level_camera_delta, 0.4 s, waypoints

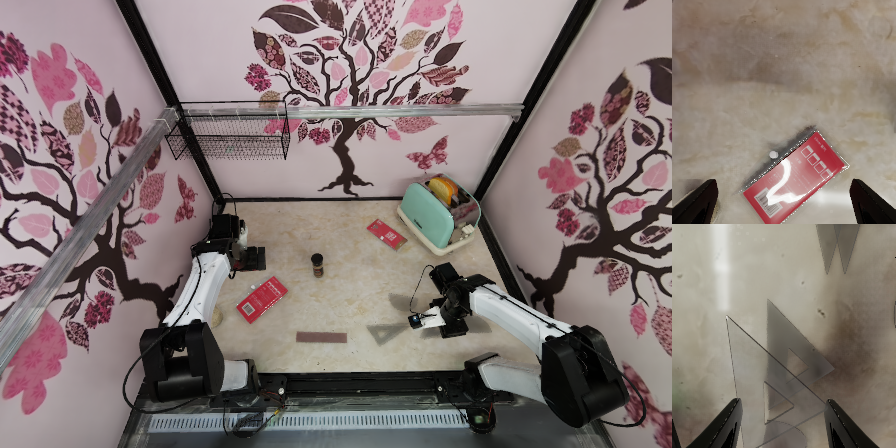R 316 832 294, 1 100 0, -16 0 99, 57. L -282 717 451, -4 89 45, 100 0 10, 92. Camera 881, 0 76 64, 100 1 0

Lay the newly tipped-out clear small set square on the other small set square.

R501523499500500501496 L500500500500500500500
